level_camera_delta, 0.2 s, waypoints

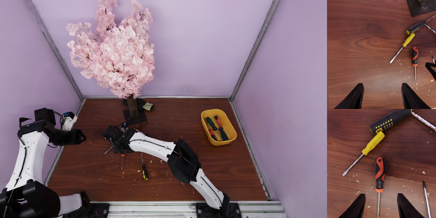R -216 775 411, -24 89 38, 97 21 13, 46. L -417 669 398, 16 89 42, 98 -18 -1, 55. Camera 860, 0 75 66, 100 0 0

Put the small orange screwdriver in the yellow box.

R483520502504503499501 L500500500500500500501
